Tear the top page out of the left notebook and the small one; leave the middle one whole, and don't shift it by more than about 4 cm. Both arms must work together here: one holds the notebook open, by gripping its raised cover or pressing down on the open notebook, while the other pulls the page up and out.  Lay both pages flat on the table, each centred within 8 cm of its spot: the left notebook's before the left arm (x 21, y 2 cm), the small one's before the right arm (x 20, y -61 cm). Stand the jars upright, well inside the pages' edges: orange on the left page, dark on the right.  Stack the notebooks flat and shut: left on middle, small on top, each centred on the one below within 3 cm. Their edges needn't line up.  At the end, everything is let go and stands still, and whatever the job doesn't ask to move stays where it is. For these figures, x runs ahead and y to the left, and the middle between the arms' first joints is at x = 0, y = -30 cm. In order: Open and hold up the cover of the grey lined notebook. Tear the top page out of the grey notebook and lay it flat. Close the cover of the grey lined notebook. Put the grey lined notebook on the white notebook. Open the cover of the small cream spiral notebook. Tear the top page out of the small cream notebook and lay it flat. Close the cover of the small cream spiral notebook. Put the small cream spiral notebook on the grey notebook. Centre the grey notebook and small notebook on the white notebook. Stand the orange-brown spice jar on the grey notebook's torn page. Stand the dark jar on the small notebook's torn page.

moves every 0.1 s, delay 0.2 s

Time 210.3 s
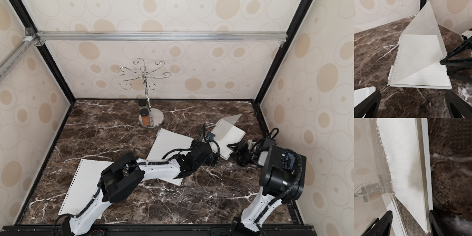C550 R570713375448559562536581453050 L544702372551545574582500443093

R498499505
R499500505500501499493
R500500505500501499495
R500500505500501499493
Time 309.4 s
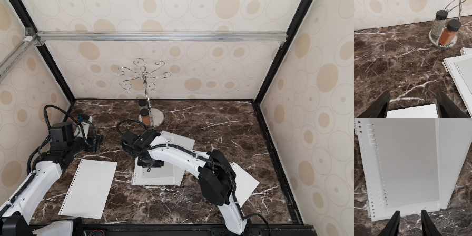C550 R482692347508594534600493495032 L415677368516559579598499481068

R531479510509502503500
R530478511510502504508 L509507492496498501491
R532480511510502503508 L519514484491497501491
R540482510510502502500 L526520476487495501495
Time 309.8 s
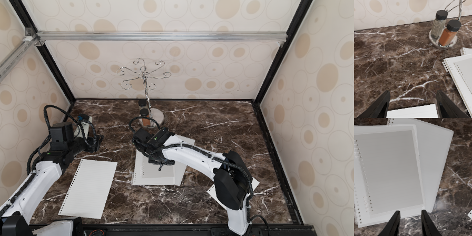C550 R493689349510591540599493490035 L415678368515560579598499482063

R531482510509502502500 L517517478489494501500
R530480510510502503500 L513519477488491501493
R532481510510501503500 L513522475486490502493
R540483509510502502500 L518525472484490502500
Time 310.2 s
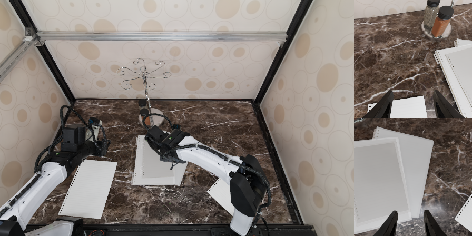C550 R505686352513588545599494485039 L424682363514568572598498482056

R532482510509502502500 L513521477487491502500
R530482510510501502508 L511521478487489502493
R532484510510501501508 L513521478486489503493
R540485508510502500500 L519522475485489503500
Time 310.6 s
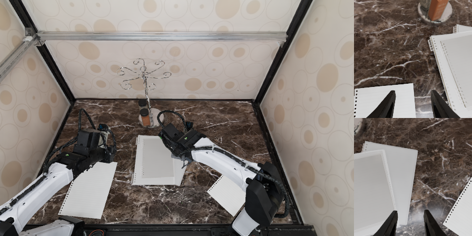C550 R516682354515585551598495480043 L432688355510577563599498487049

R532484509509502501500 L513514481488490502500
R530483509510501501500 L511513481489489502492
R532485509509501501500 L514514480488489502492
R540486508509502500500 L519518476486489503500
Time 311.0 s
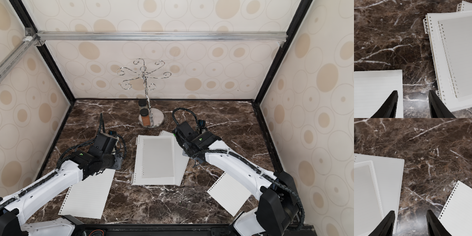C550 R528680356518582555597495476047 L439694348506586551600498492042

R531485507509501500500 L514514480489491503500
R529485507509500500507 L509511483490491503500
R531486508509500500507 L507509485491492502500
R538486508509501500500 L510510485491493502500
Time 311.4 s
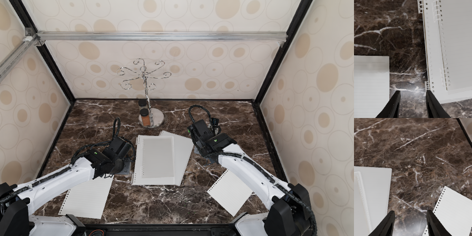C550 R540677358522578558596495471050 L447700342502592540600499498038

R529486507509500501500 L507508487492495502500
R526486507509499501500 L505506488493496502495
R527488508509499501500 L504504490494496502495
R534488508509499501500 L506504489494498501500
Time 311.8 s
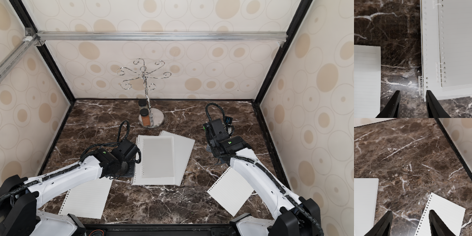C550 R553675359527574561593494465053 L450702339500594534600499502036

R526488507508499501500 L504504490494498501500
R523486508509497501506 L503504490494498501500
R525486510509497501506 L505504490494499501500
R533487509509498500500 L506505489493499501500
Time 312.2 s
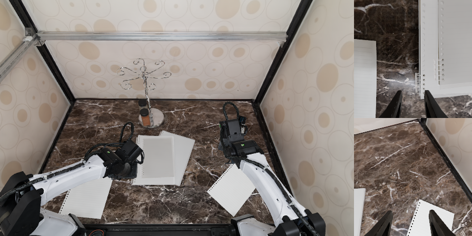C550 R565673360532571562591494459056 L452703337499595531600500504034

R525487509509498501500 L504504490494499501500
R522485510510496500500 L501502492495499501500
R524484511511497500500 L500501494496499501500
R530484511511498500500 L499500495497500501500
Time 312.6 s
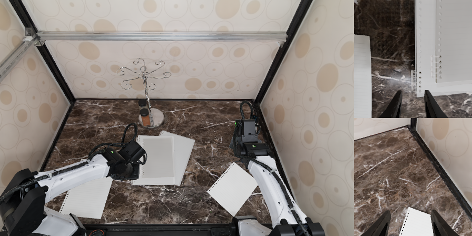C550 R577672361536569563589494455059 L454704336499596527600500504034

R524484510511497500500 L499500495497500501500
R518484511510495499507 L498501495497500502500
R514485511510495499507 L499501496
R513486511510495499500 L499501497
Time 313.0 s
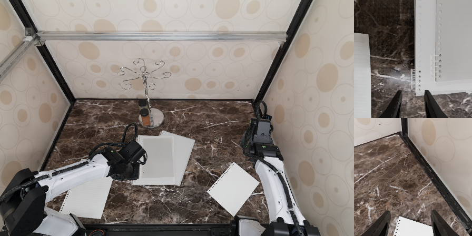C550 R588671362540566563587496450062 L454704335499597526600500504034

R512487510509496499500 L499500498
R508488510508495499500
R506490510507495499500
R505490510507496500500
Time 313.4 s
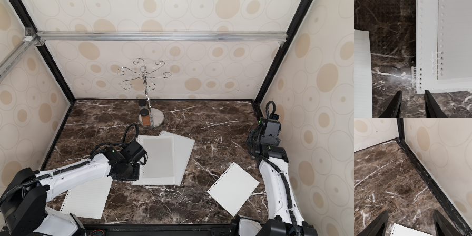C550 R594669363541563565586496449065 L454704335498597524600501504034

R505489510507496500500
R505488509508496499500
R505486510508496499500
R502486510508496499500
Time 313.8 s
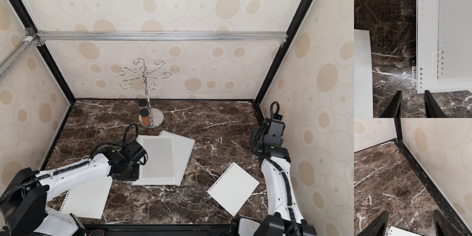C550 R597670363542564565585497448065 L454704335498597524600501504034

R500487509508495499500
R498487509508495499500
R498487509507495499500
R497488508507496499500
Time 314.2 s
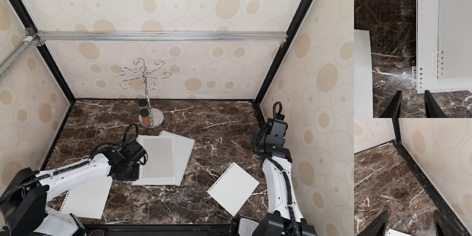C550 R598669363542563566585497448065 L454704335498597524600501504034

R497488508507496499500
R497490506506497499500
R498492504504497500500
R499495501503498500500
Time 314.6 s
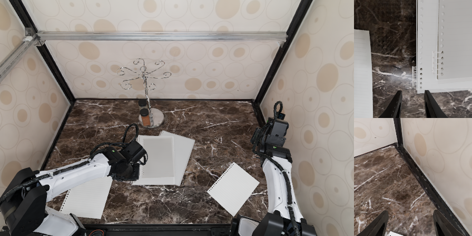C550 R598667365541560569586498450065 L454704335498597524600501504034

R499498499
hold
hold
hold
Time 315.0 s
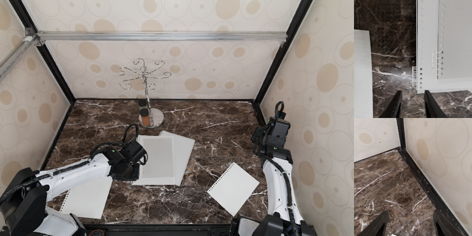C550 R598666365540558571587500451065 L454704335498597524600501504034

hold
L501508500
L502514501
L501516500
L499520498499500500494
L498520497499500501494
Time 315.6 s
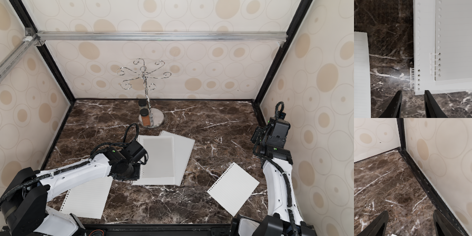C550 R597666365540558571587500451065 L455706336499597525600500504034

L498519498
L498517498
L498516497
L497515497
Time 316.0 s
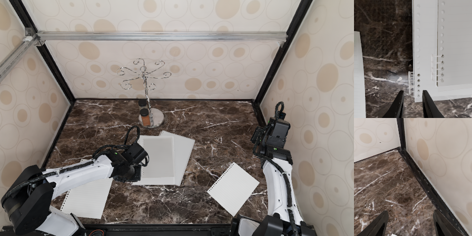C550 R597666365540558571587500451065 L455709336499597525600500504028

L497515497
L496516496
L496513496
L496511496
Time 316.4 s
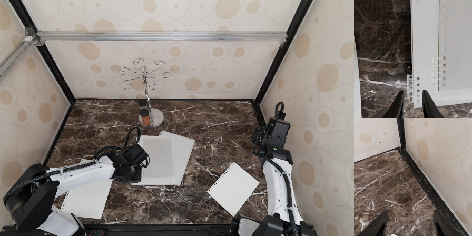C550 R597666365540558571587500451065 L456712336499597526600500504028

L496509496
L496508496
L495509495
L495509495
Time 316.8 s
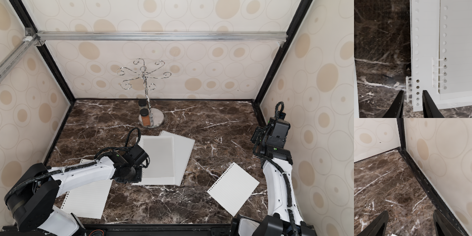C550 R597666365540558571587500451065 L456712336500597526600499504028

L495507496
L498504498
L499502499
L499502499
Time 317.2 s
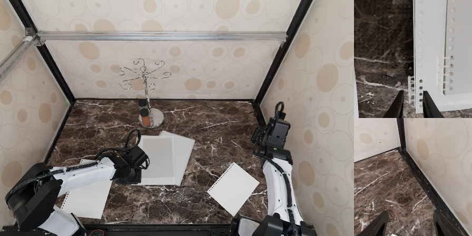C550 R597666365540558571587500451065 L455714335498597525600501504028

L499501499
hold
hold
hold
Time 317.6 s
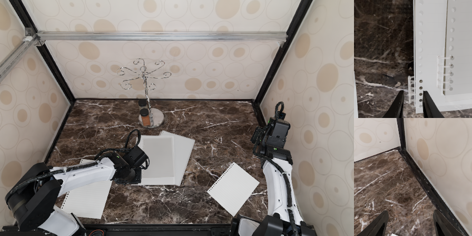C550 R597666365540558571587500451065 L455714335499597525600500504028

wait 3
L499501499500500500471
L499501499500500500472
L499500500500500500490
L499499500500500500495
L499499500500500500495
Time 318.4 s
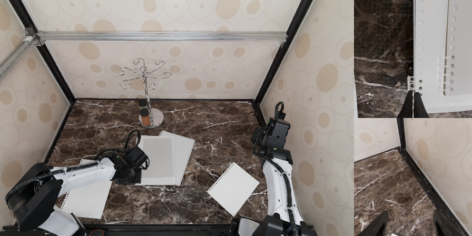C550 R597666365540558571587500451065 L455714335499597525600501504005

L499499500500500500495
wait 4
L500494501502500500495
L501488502504501500495
L505489507504504500495
L509489512504507500495
L515490519504510499495
L520489524504512498495
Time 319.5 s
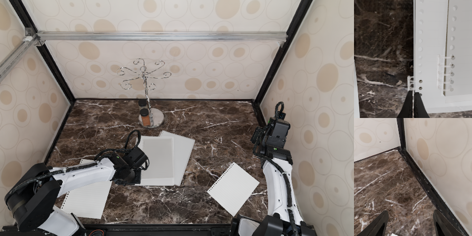C550 R597666365540558571587500451065 L454714334497597524600502503005

L524490527505514497495
L525490527505515496495
L526490528505514495495
L527490528504514495495
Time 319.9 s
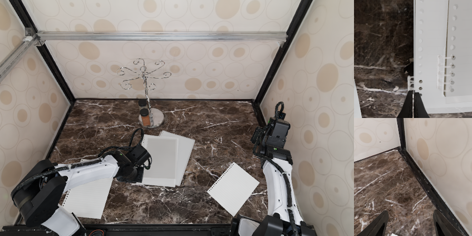C550 R597666365540558571587500451065 L457714337497597524600505492005

L528490528504515495495
L528490528505515494495
L527490527505515494495
L526490526505513494495
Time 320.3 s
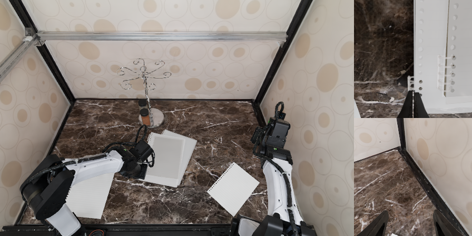C550 R597666365540558571587500451065 L460714342499597523598505481005

L525489525505512494495
L522490521504510494495
L519490517504507494495
L517490515504505494495
